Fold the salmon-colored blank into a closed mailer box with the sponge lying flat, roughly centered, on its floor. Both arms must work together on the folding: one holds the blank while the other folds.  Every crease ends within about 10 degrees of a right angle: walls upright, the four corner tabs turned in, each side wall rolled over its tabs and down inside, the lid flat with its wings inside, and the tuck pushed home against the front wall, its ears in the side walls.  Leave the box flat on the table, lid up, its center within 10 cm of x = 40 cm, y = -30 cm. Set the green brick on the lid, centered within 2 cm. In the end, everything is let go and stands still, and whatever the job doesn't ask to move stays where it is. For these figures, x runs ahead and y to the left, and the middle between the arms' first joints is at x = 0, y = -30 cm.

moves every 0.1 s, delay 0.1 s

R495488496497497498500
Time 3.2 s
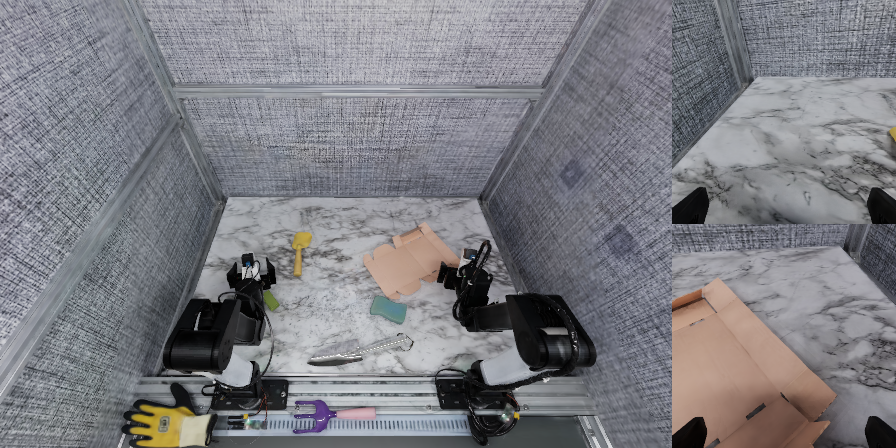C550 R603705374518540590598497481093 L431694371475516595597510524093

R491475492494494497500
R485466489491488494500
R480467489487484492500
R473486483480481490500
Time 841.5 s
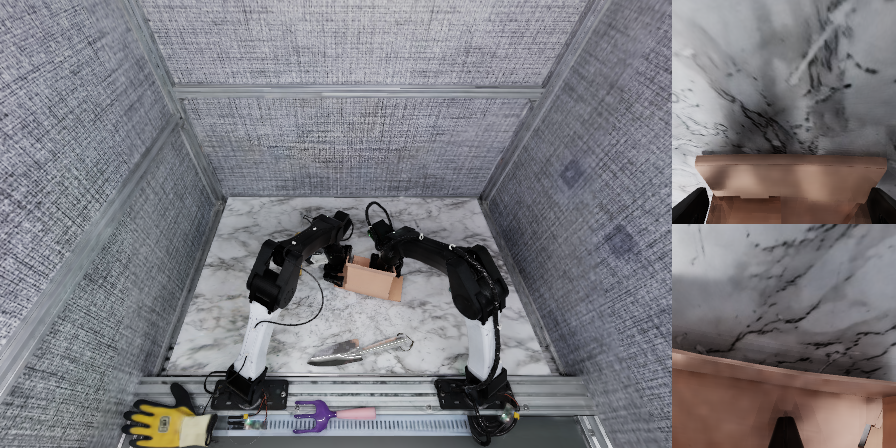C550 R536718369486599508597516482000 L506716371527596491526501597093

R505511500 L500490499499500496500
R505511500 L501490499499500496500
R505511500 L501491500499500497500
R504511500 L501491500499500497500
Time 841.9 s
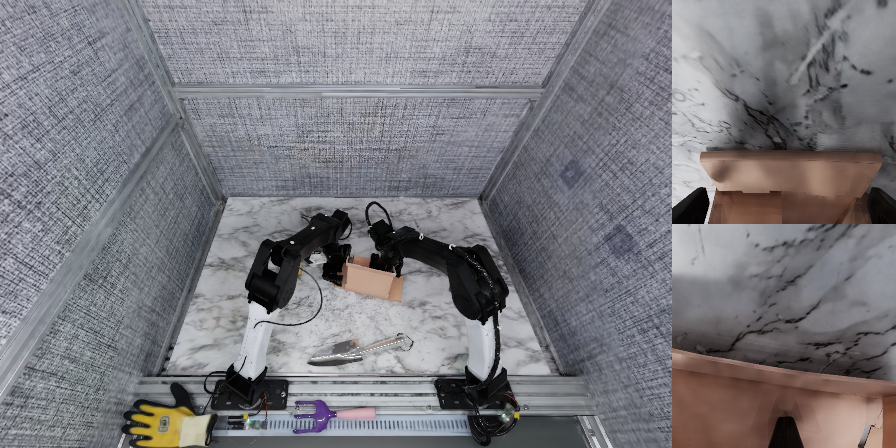C550 R536718369486599508597516482000 L506716371527596491526502597093

R504511500 L501491501500500497500
R504511500 L501492502
R505511500 L501494502
R505511500 L501497501
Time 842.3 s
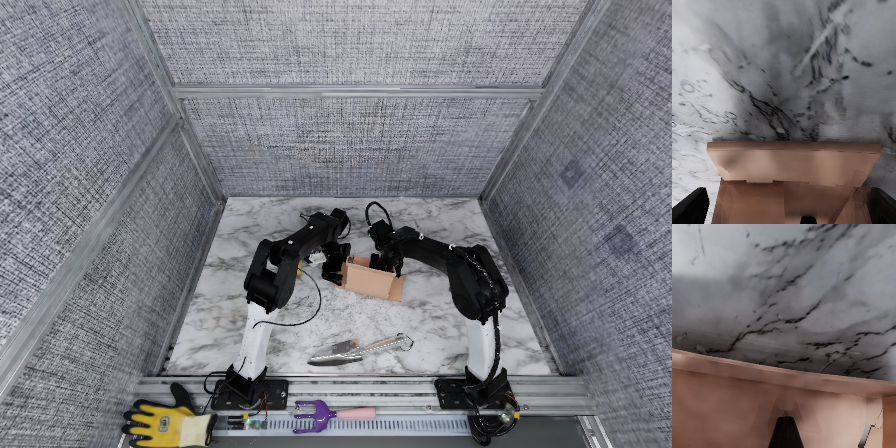C550 R536718369486599508597516482000 L506714371530595490526502597093

R504511500
R504511500
R504511500
R505511500 L498503501500500503500
R505511500 L497504502501500506500
R505511500 L496507502501500511500
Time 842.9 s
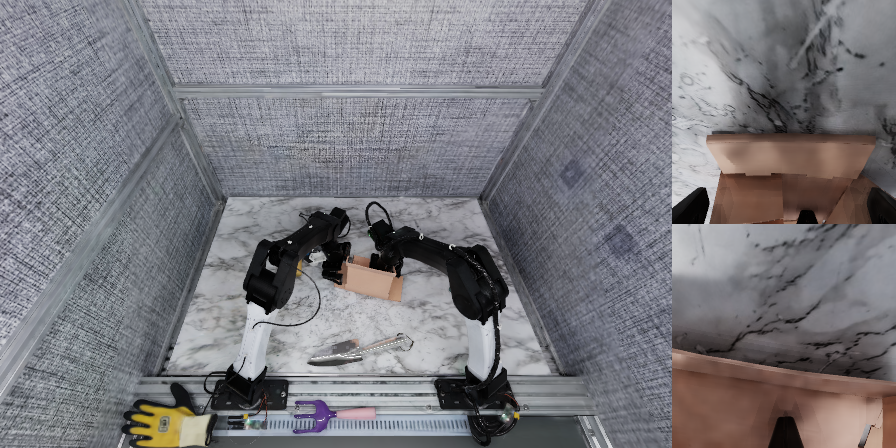C550 R536718369486599508597516482000 L506712371530595491526501597093

R504511500 L494511501502500516500
R504511500 L493517499501500517500
R504511500 L495524495499500517500
R504511500 L495528494498499515500
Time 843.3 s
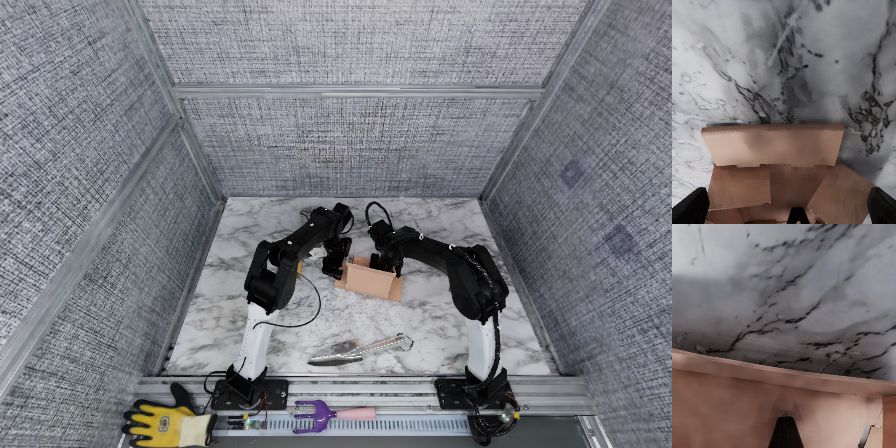C550 R536718369486599508597516482000 L506710373521598496527498596093

R504511500 L494527495498498513500
R505511500 L495524496498498510500
R505511500 L496523497498498508500
R505511500 L497523496498499507500
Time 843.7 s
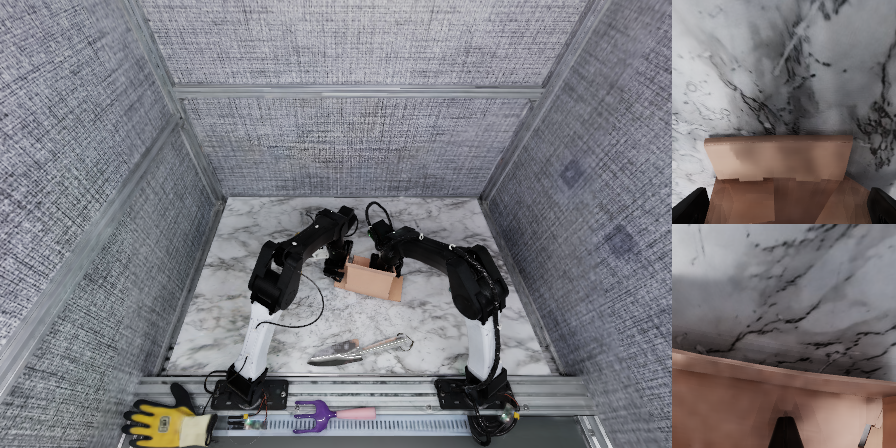C550 R536718369486599508597516482000 L505712373516599497527499596093

R504511500 L498524495498499506500
R504511500 L498525495498499505500
R504511500 L499525495498499505500
R505511500 L498523495498499505500
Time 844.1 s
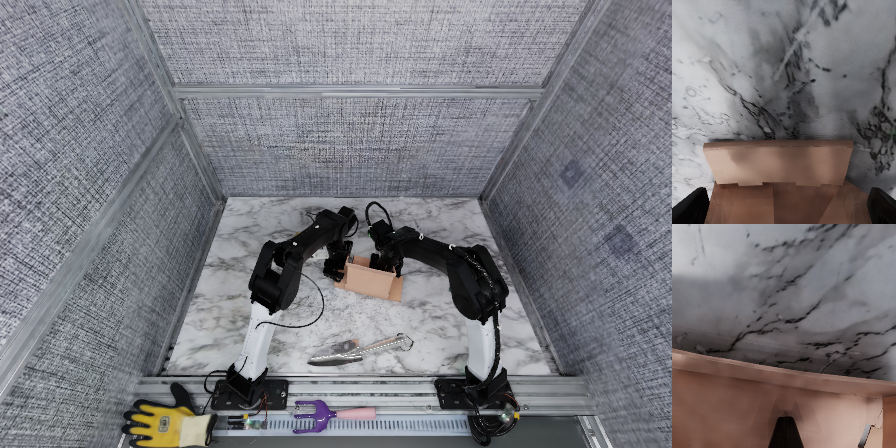C550 R536718369486599508597516482000 L505713373515599497527499596093

R505511500 L499521496498499505500
R504511500 L499521496498499505500
R504511500 L499521495498499505500
R504511500 L499519495498499504500
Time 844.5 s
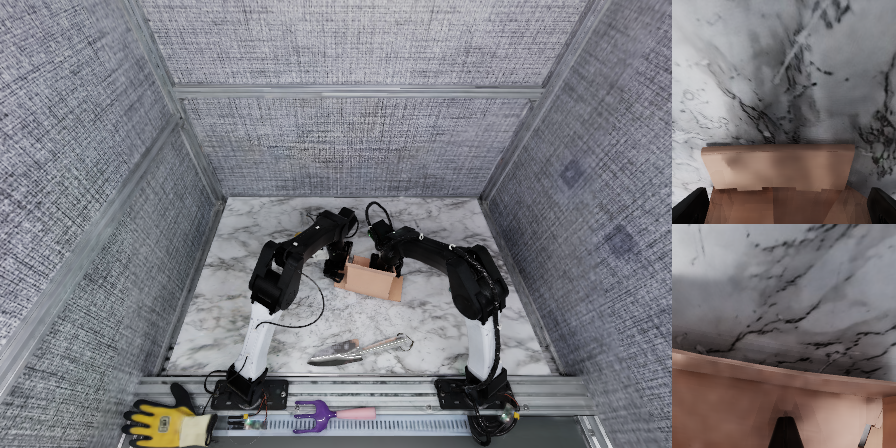C550 R536718369486599508597516482000 L505715373514599497527499596093

R505511500 L498515497498499503500
R505511500 L498507500
R505511500 L499501502
R504511500
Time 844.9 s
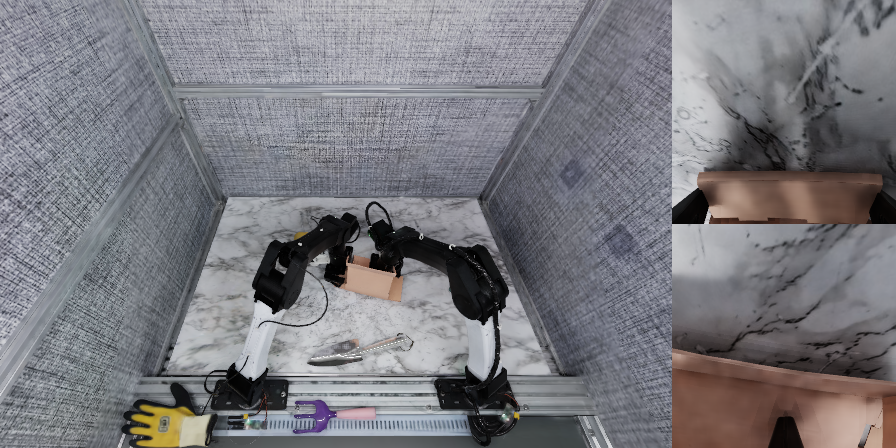C550 R536718369486599508597516482000 L504719371511599496526501597093

R504511499
R504511500
R505511500
R505511500
R505511500
R504511500
R504511500
R504511500
R505511500 L501498500500501500494
R505511500 L501498500500501500494
R505511500
R504511500
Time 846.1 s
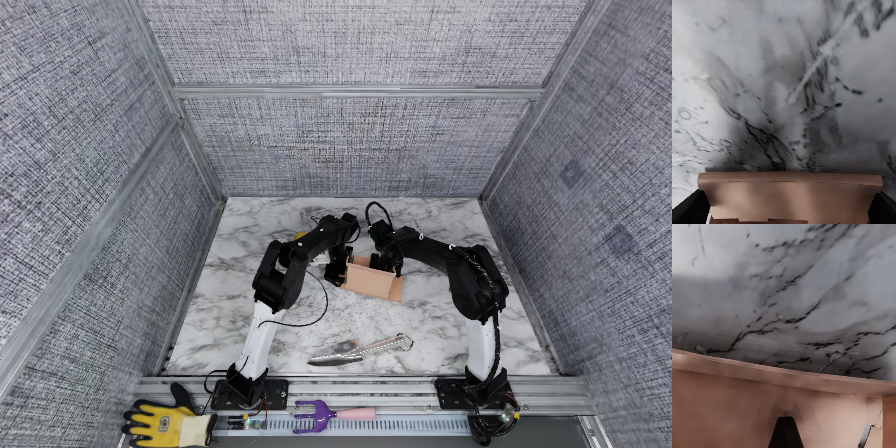C550 R536718369486599508597516482000 L504718371511599495526502597091

R504511500
R504511500 L500500501500500500506
R505511500
R505511500 L501498500499500495500
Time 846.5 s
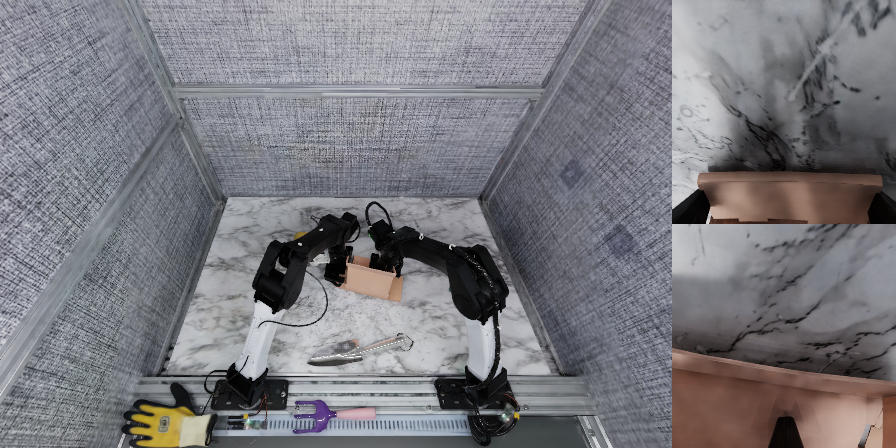C550 R536718369486599508597516482000 L504718371511599495526502597091

R505511500 L501496500498500491500
R504511500 L502494500497500488500
R504511499 L502492499497500485500
R504511499 L503490498496500483500
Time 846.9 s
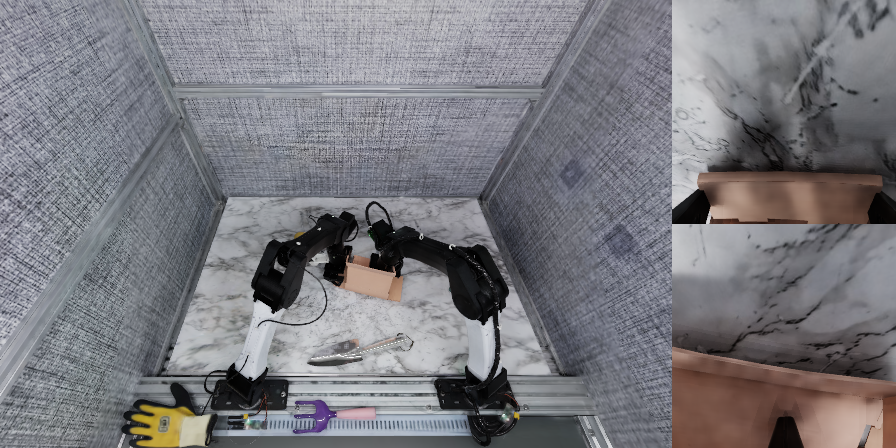C550 R536718369485599508597516482000 L504718372516598493527502596091

R505511499 L503486497496499482500
R505511499 L504484497496499481500
R505511499 L504483496496499481500
R505511499 L505481496496499481500
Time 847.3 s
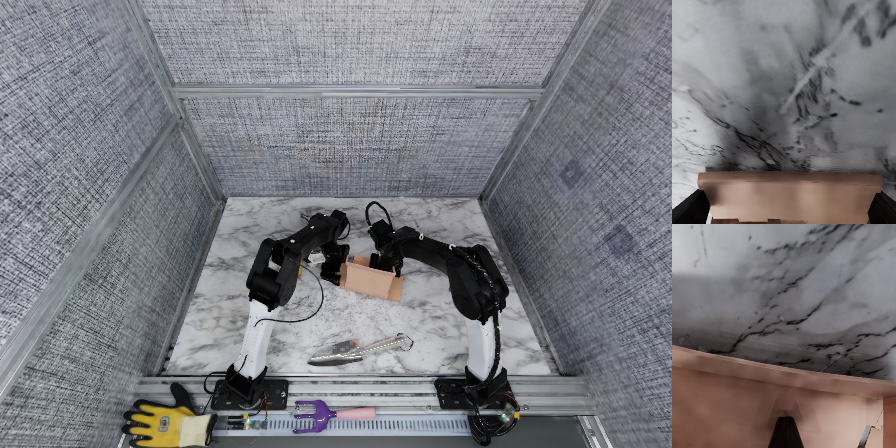C550 R536718369485599508597516482000 L504718372529595489528502596091

R505511499 L505480496496499481500
R505511499 L506479496496499481500
R505511499 L507478495496498480500
R505511499 L507477495496498480500
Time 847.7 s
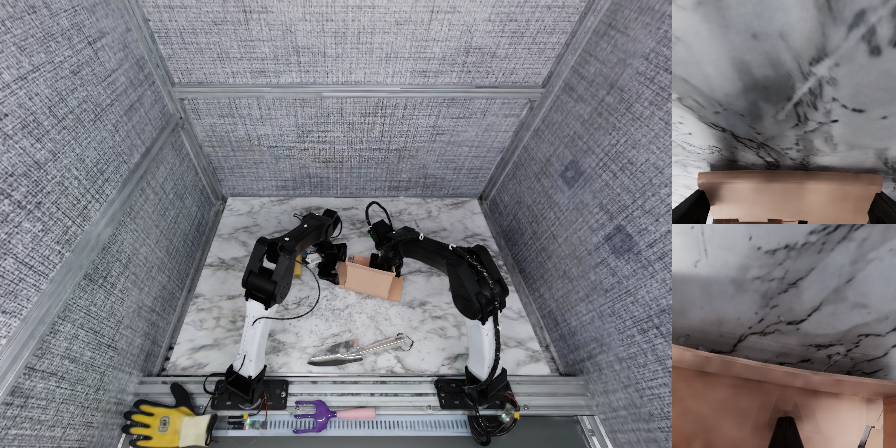C550 R536718369485599508597516482000 L504717372541590486528503596091

R505511499 L508477495496498479500
R505511499 L508478495497498483500
R505511499 L508479495498498487500
R505511499 L508480495498498490500
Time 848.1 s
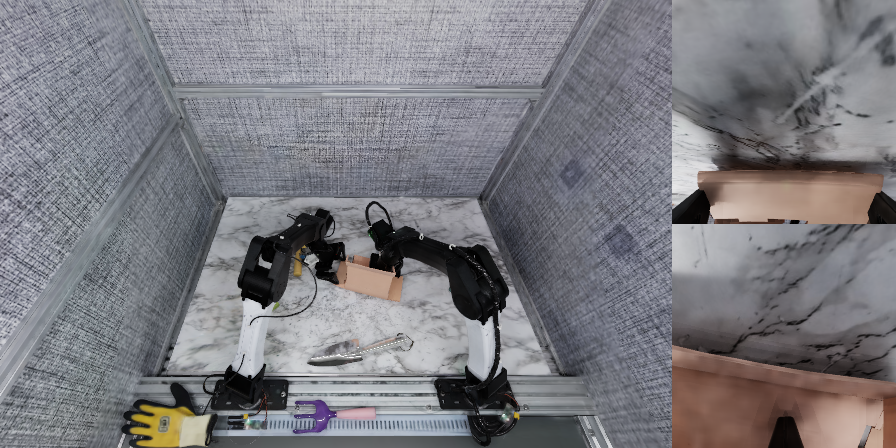C550 R536718369485599508597516482000 L504716372550585483528502596091

R506511499 L508481495498498491500
R505511499 L508481495499498492500
R505511499 L507481495499498492500
R505511499 L507483496499498493500
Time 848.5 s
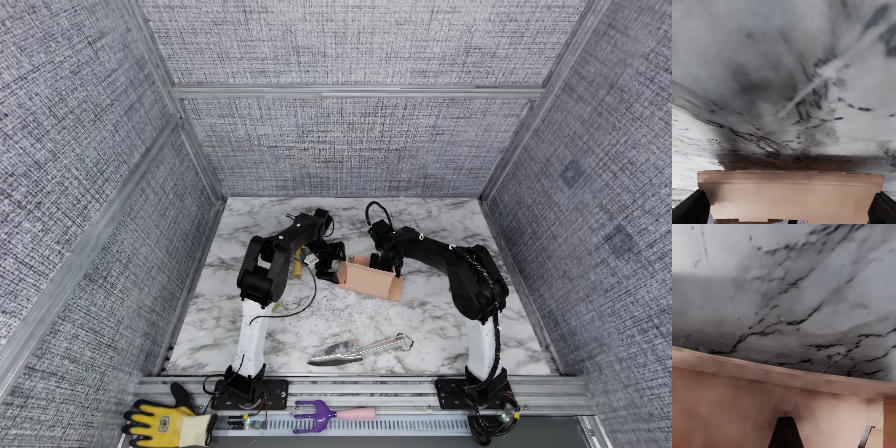C550 R536718369485599508597516482000 L505714372553583484527502596091

R506511499 L506488497499499495500
R506511499 L502496499
R506511499
R506511499 L498502501
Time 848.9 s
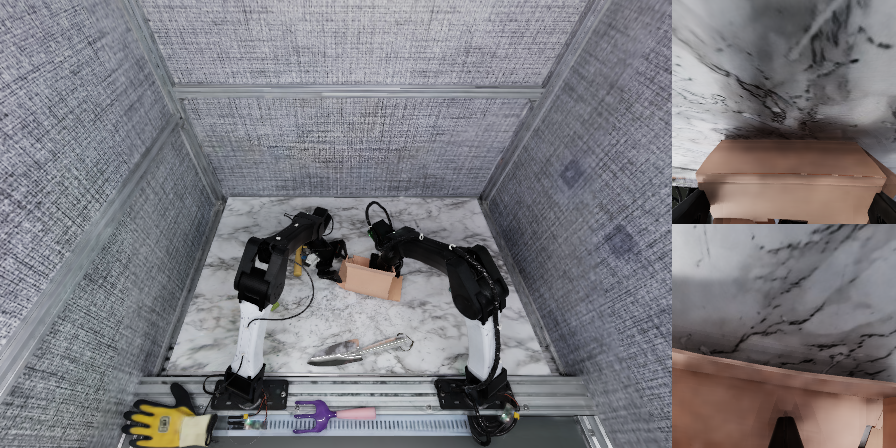C550 R536718369485598508597517482000 L507710371558580483526502596091

R506511499 L498502501
R506511499 L498502501
R506511499 L498502501
R506511499 L498502501
R506511499 L498502501
R506511499 L498501501
R506511499 L498501501
R506511499 L498501501
R506511499 L499501501501500501514
R506511499 L499501501
R506511499 L498501501
R507511499
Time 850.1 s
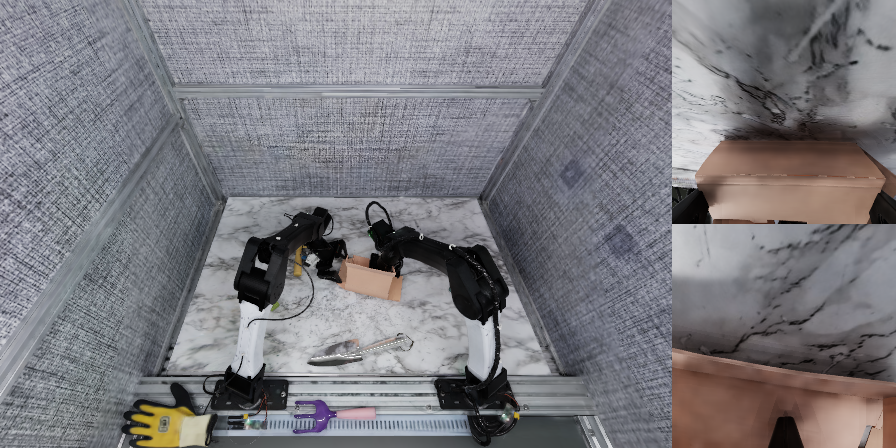C550 R536718369485598508597517482000 L507711371557580483526501596092

R506511499
R506511499
R506511499
R506511499
R506511499 L499498500
R506511499 L498497501
R507511499 L496495501
R507511499 L494494501
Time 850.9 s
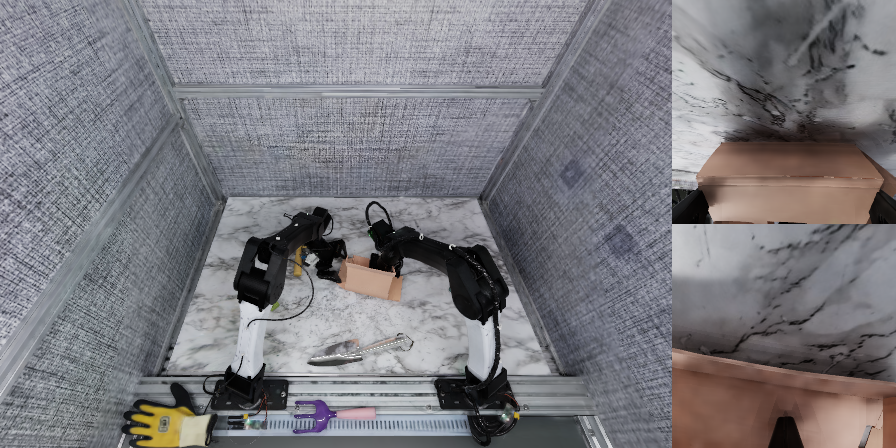C550 R536718369485598508597517482000 L506711371557581484526501597092

R506511499 L492491502
R506511499 L492489502
R506511499 L492488502
R506511499 L493486502
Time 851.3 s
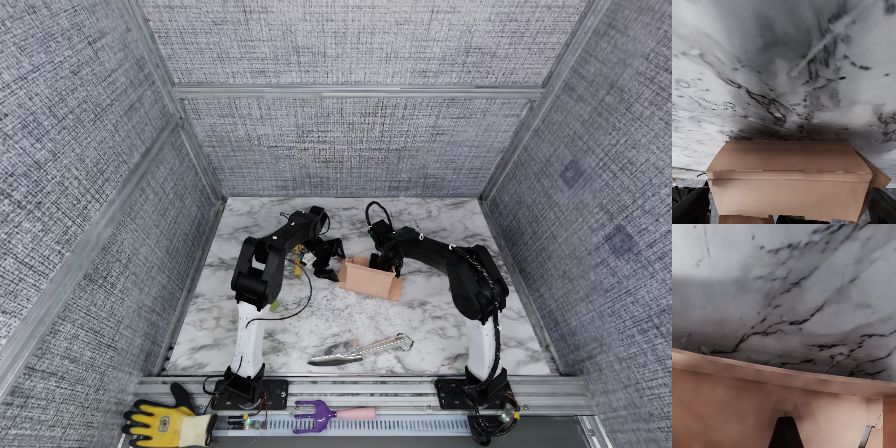C550 R536718369485598508597517482000 L503709372557581484525502597092

R506511499 L495488501
R506511499 L498491500
R506511499 L500493499
R506511499 L501495499
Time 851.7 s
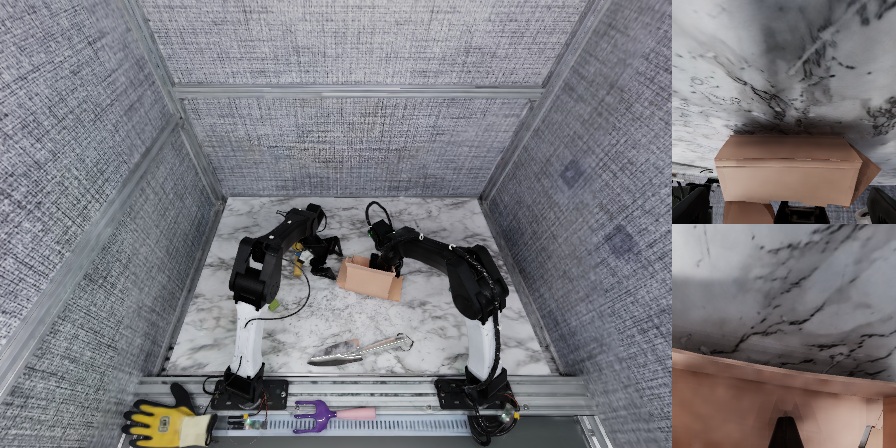C550 R536718369485598508597517482000 L502708372557581484525501597092

R506511499 L502495500
R506511499 L502495500
R506511499 L502495501
R506511499 L501497500
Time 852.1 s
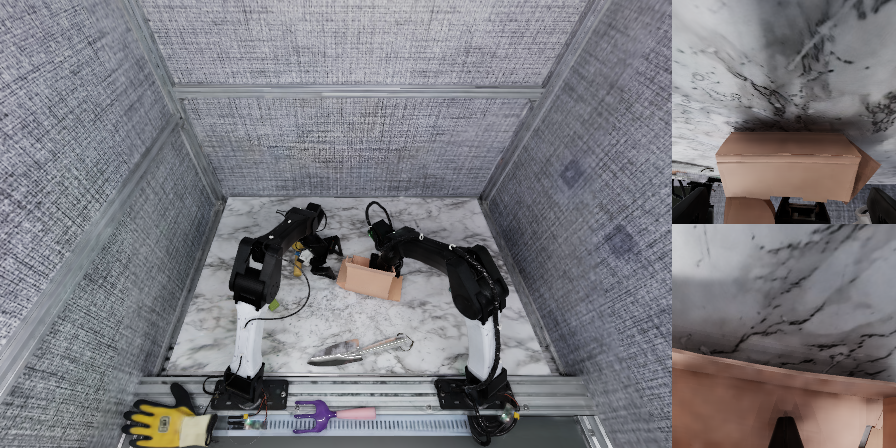C550 R536718369485598508597517482000 L502706373557581484526501597092

R506511499
R507511499 L501501498
R507511499 L501501499
R506511499
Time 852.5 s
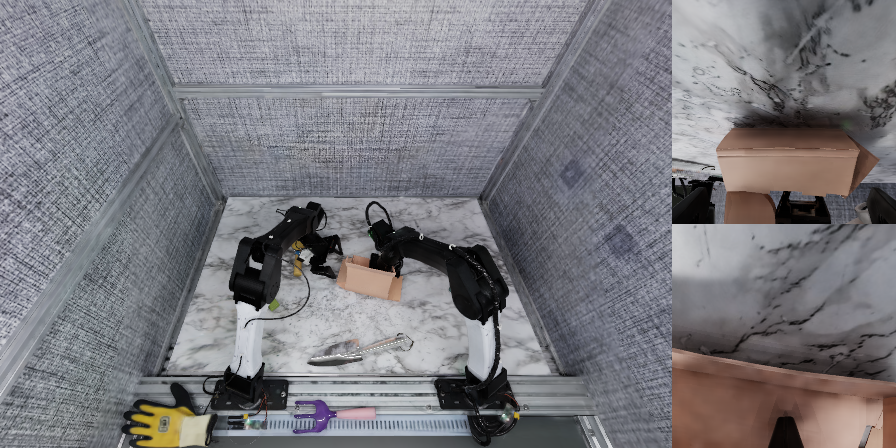C550 R536718369485598508597517482000 L502706372557581484526501597092

R506511499
R506511499
R506511499
R506511499
R506511499
R506511499
R506511499499501500500 L497495507500502500500
R506511499 L493490514502503499500
R506511499499501502500 L493490518506509499491
R505511498499500503500 L491499514508513499491
R504512498499500504500 L494509509509517500486
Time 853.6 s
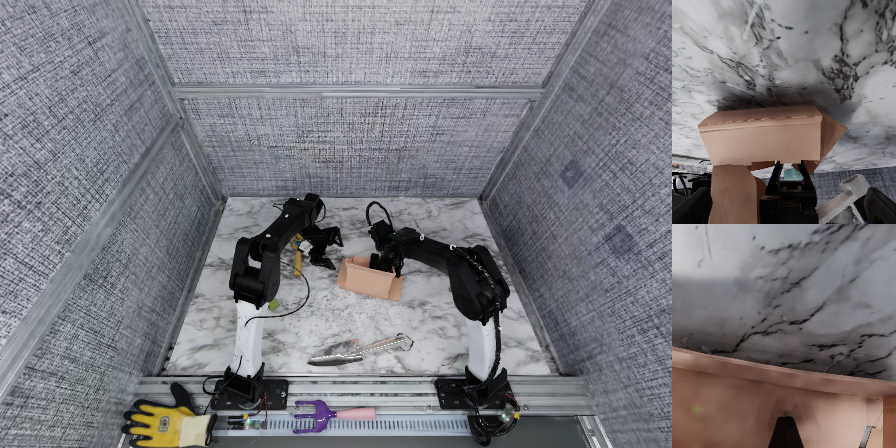C550 R536718369483598509597518482000 L501699379558580488532491594084

R504511498499500504500 L497511507510520500491
R504511498499500503500 L500511510513521500487
R504512498499499503500 L503511511514521500491
R504512498 L504513510515521500487
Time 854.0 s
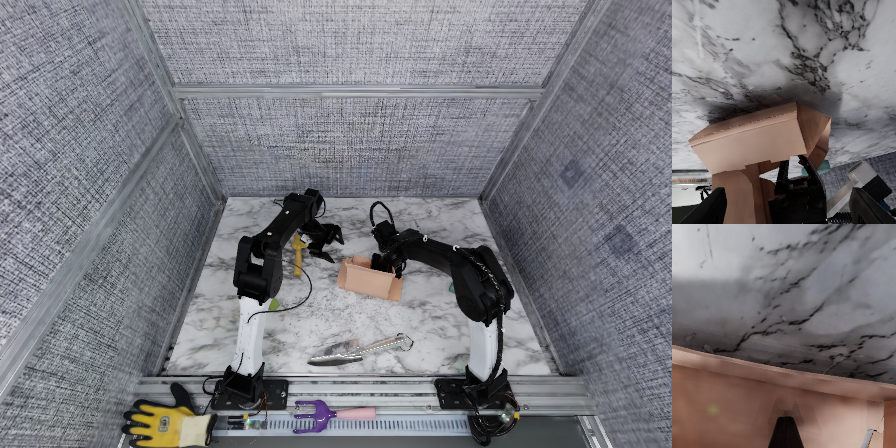C550 R536718369479597510596523482000 L502698381558580488549478585067

R504512498 L506514510515522501492
R504512498 L506515511516522501488
R505511498 L508516512516522501491
R505512498 L509516510517523501487
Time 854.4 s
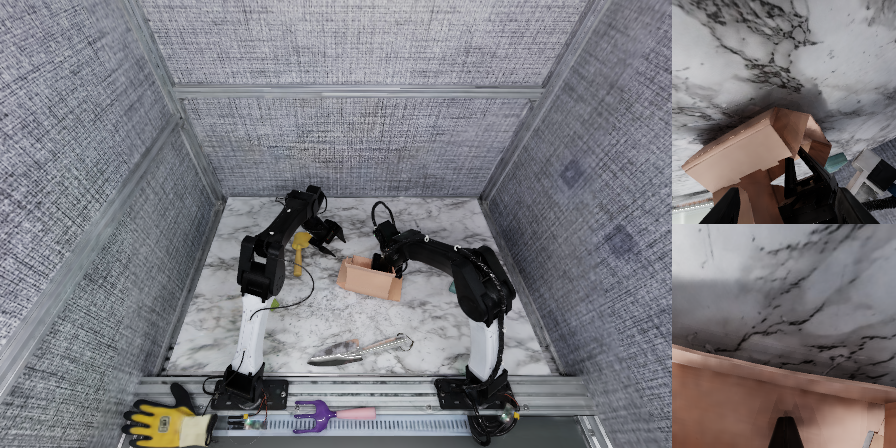C550 R536718369477597510595524482000 L504698385558581490563463569052

R505512498 L509516511517523501491
R505511498 L509515512517522502488
R505512498 L509515513518522502492
R505512498 L509516513518522501487
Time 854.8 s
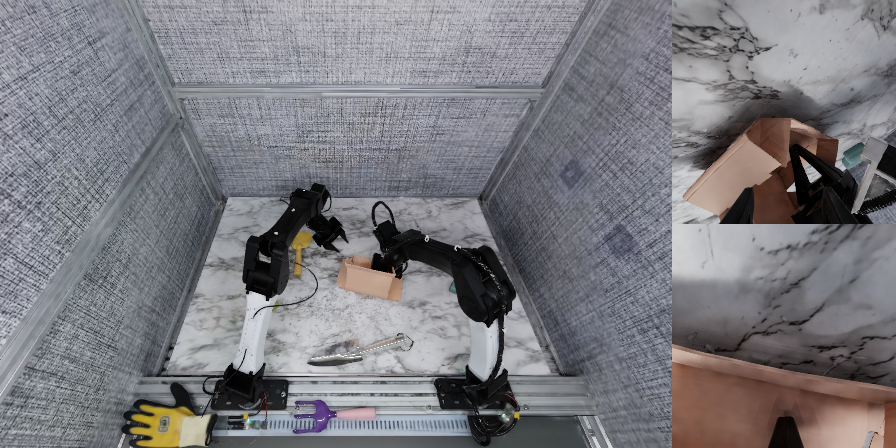C550 R536718369477597510595524482000 L507698388558581491574452548036

R505512498 L509516512518523501491
R506512498 L510517513518523501487
R506512498 L511517512518522501492
R506511499 L512518510518522501487
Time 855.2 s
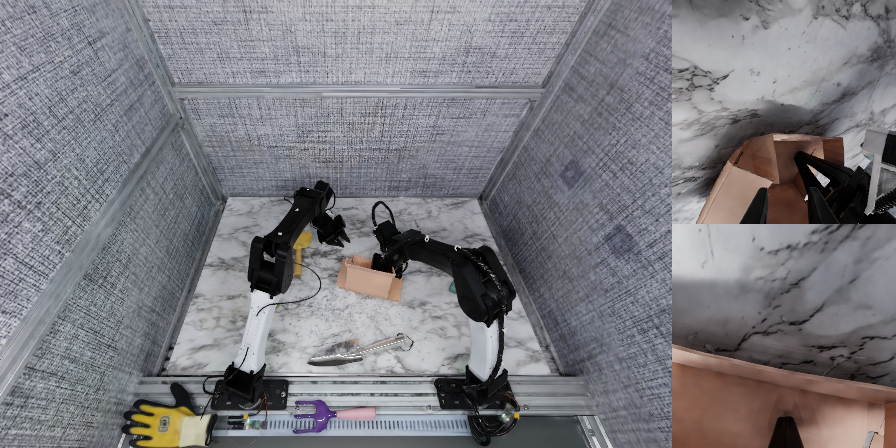C550 R536718369477597510595525482000 L510699391559581493580444523020

R506512498 L513519509518522501491
R506512498 L514520510520523501491
R505511498 L514521510521523500500
R505512498 L519526508518518500493
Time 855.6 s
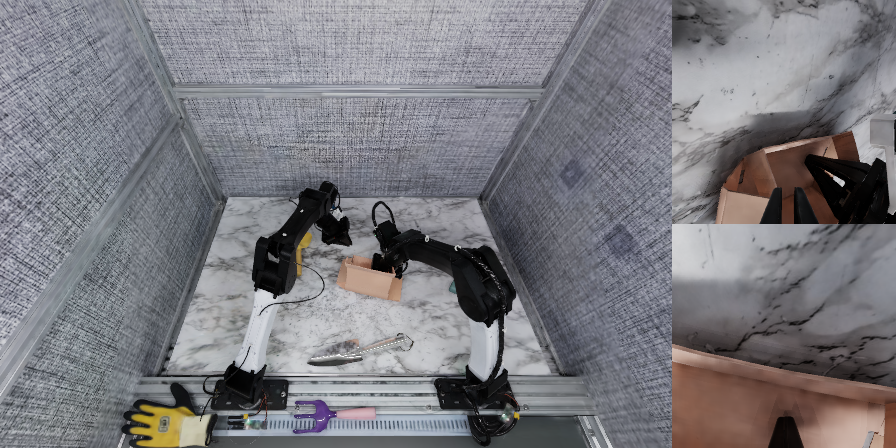C550 R536718369477597510595525482000 L513701391559581493581441497003

R506512498 L522530506514514501500
R506512498 L518528504509509502500
R506511498 L517526505507505501500
R506512498 L514528506505502502500
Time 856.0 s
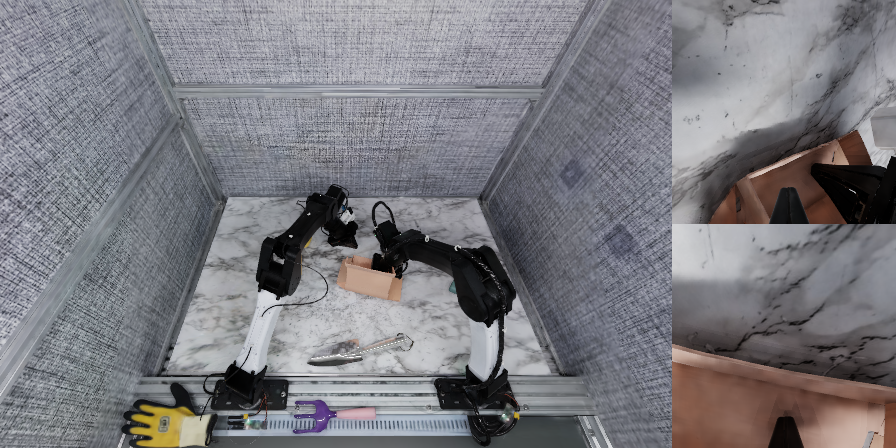C550 R536718369477597510595525482000 L519704390559580493579441483000

R506512498 L512530506504501502500
R506512498 L511527506503500502500
R505512498 L510527506502500502500
R506512498 L508527505502499502500
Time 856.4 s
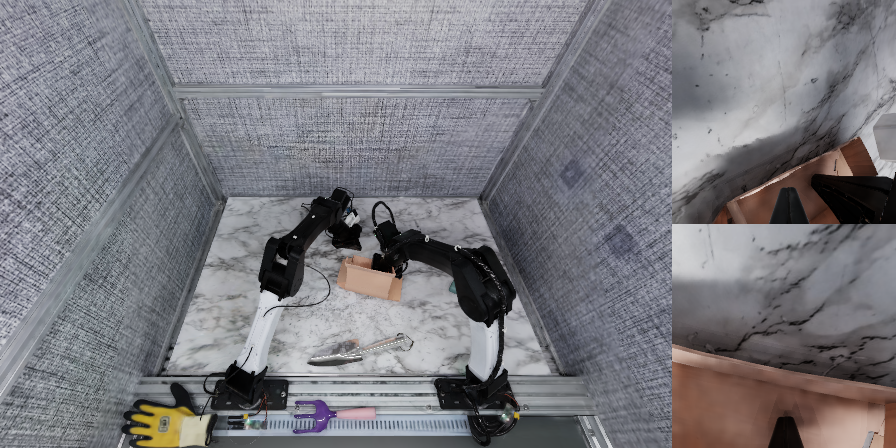C550 R536718369477597510595525482000 L522707390559580494578441480000

R506511498 L507528505501499503500
R506512498 L507527505501499503500
R506512498 L508525505502499502500
R506512498 L507521506502499502500
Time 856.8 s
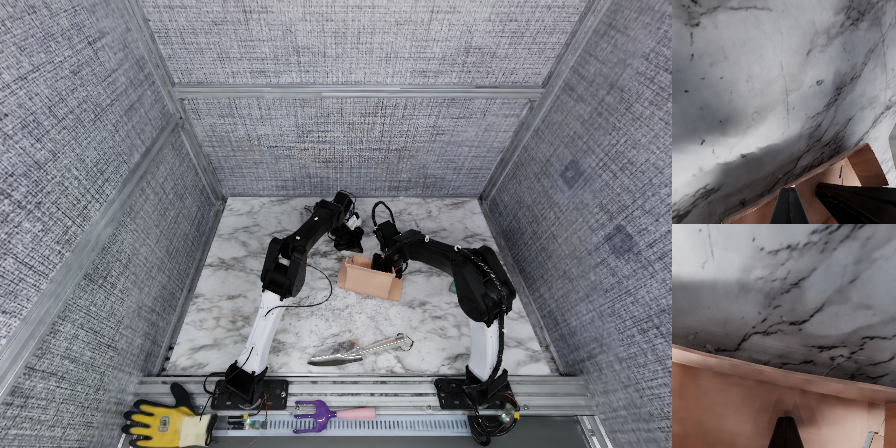C550 R536718369477597510595525482000 L524710390559581493578441480000

R506511498 L505519506502498502500
R506512498 L503518506502498502500
R506512498 L502518506502498502500
R506512498 L501517505
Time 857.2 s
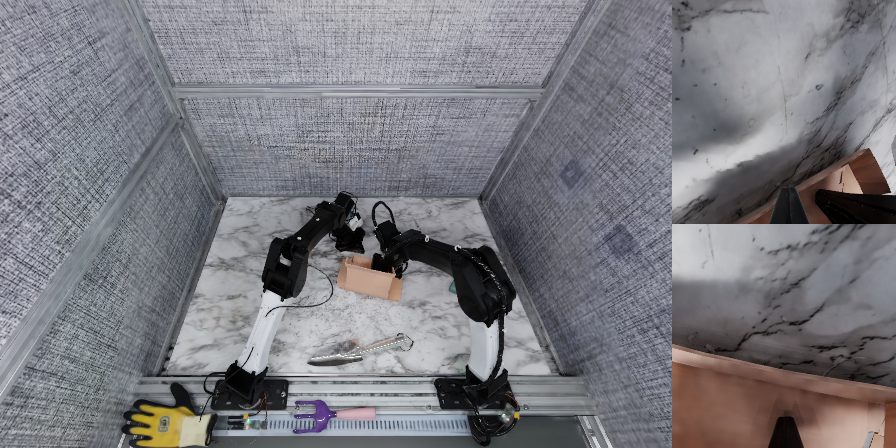C550 R536718369477597510595525482000 L525711390559581494578441480000

R506512498 L502515505
R506512498 L502513505
R506512498 L501511503
R506512498 L500508501
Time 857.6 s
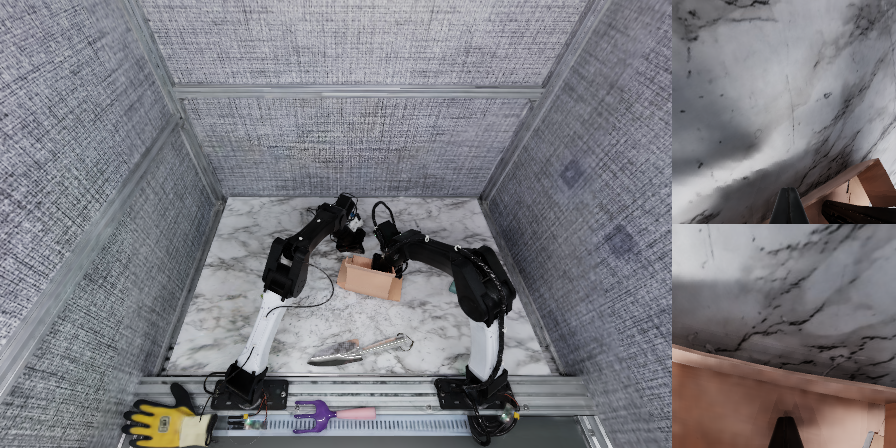C550 R536718369477597510595525482000 L525714391558581496579443479000

R506512498 L499504500
R506511498
R506512498
R506511498
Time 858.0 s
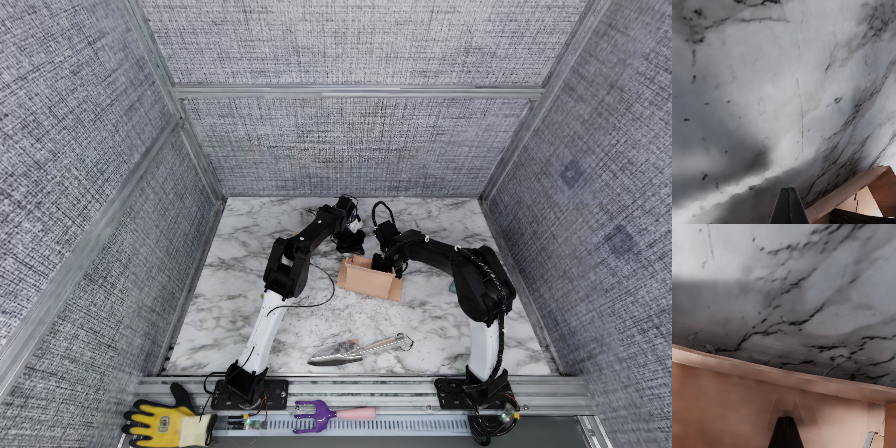C550 R536718369477597510595525482000 L525715391557582496580443480000

R506512498
R506512498 L499499496
R506512498 L498499492
R506512498 L498495491498501500500
R506512498 L499488489497502501500
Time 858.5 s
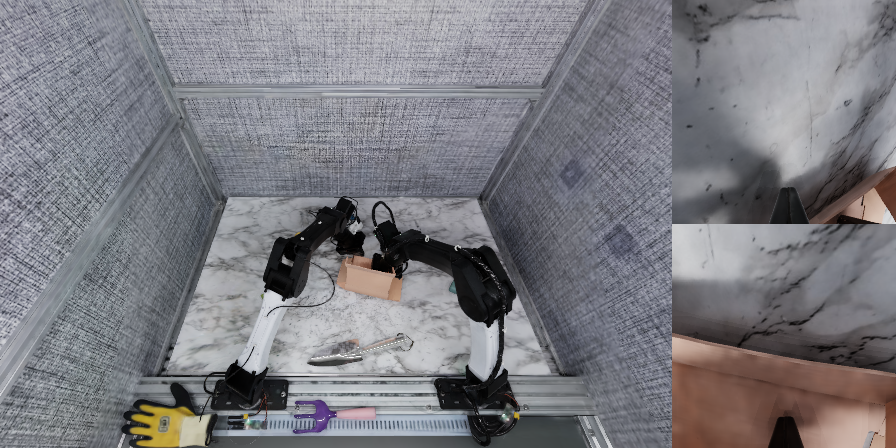C550 R536718369477597510595525482000 L525718392558581497579443479000

R506511498 L498485485495503502500
R506512498 L498484484494504502500
R506512498 L498485482493505502500
R506512498 L499486482493505501500
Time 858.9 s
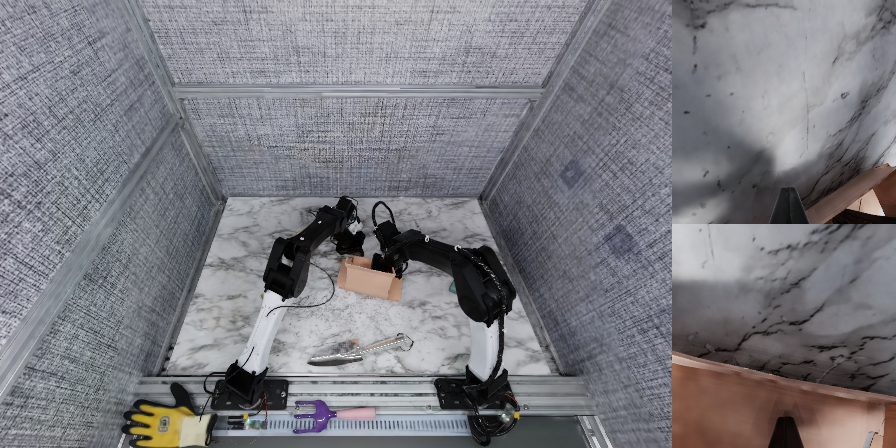C550 R536718369477597510595525482000 L524715389556583493580444481000

R506512498 L500490483494506501500
R506512498 L500493483494506500500
R506512498 L501495483494505500500
R506512498 L501495482494505500500
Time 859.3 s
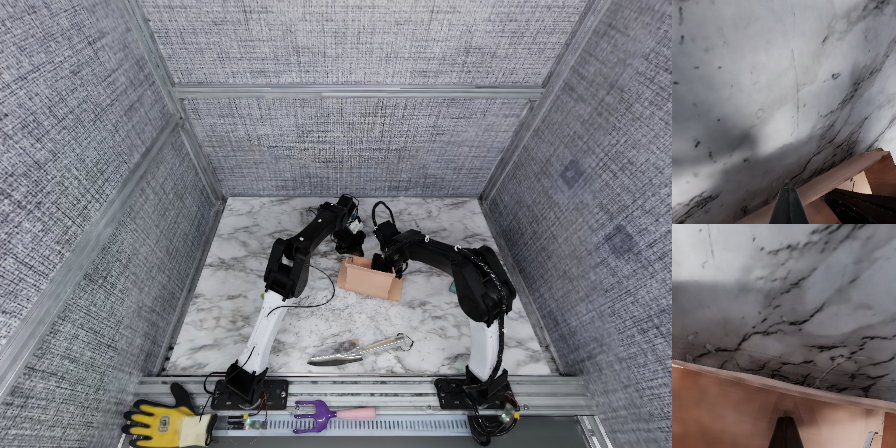C550 R536718369477597510595525482000 L524713387555583490581445480000

R506512498 L501496481494504499500
R506512498 L501496481494504499500
R506511499 L501496481494504499500
R506512498 L500495481494504500500
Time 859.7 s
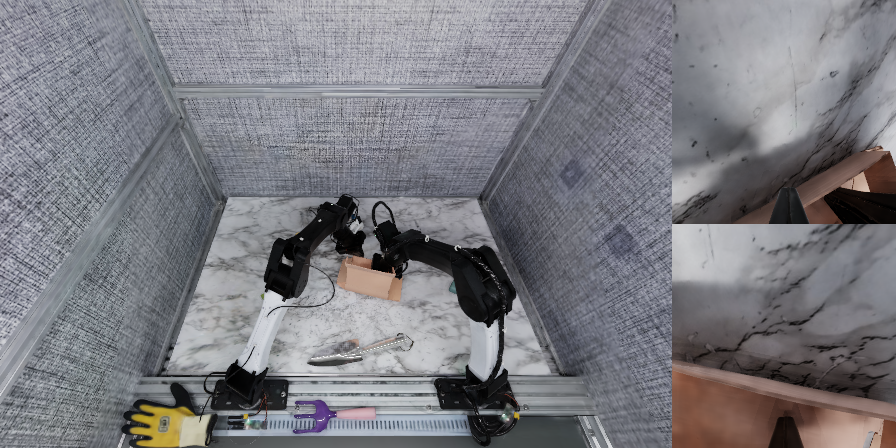C550 R536718369477597510595525482000 L524713387555583490580444479000

R506512498 L500495481494504500500
R506512498 L500495481494503500500
R506512498 L500495481494503500500
R506512498 L499495482494503501500
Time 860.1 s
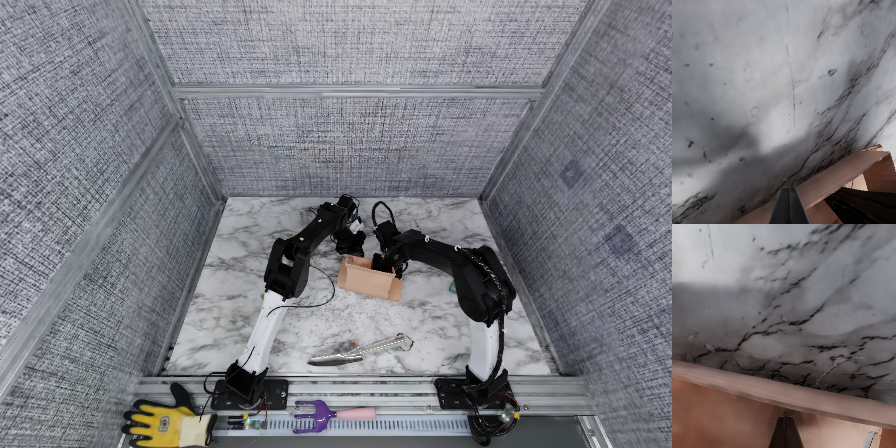C550 R536718369477597510595525482000 L524714386555582487580443480000

R506511498 L499493488497502500500
R506512499 L500490497
R506512499 L501490502
R507512499 L500490503
